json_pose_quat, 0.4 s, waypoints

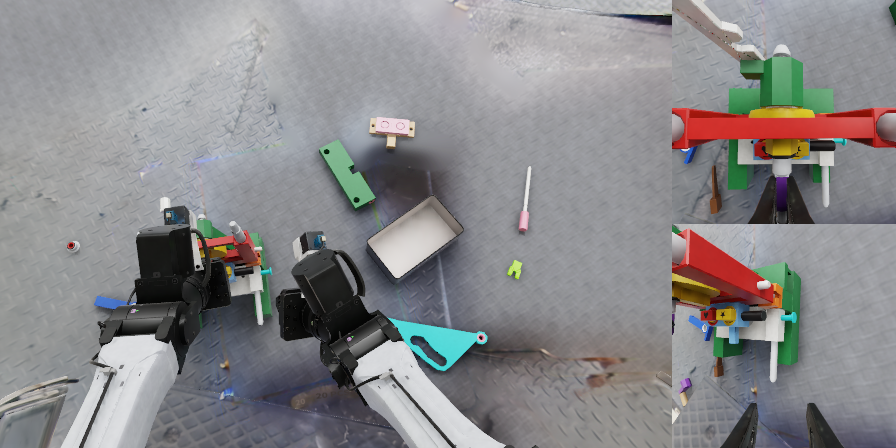R 325 -39 154, 48 37 -80, -6 -89 -45, 36. L 403 82 173, 48 -7 -87, -12 -99 1, 9. Camera 165 -64 875, 34 -10 -93, -29 -96 0
{"right": {"position": [0.325, -0.039, 0.154], "rotation": [0.219, -0.943, 0.087, -0.233], "gripper": 0.036}, "left": {"position": [0.403, 0.082, 0.173], "rotation": [0.020, 0.966, -0.058, 0.252], "gripper": 0.009}}

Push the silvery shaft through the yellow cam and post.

{"left": {"position": [0.410, 0.081, 0.178], "rotation": [0.020, 0.962, -0.057, 0.265], "gripper": 0.032}}
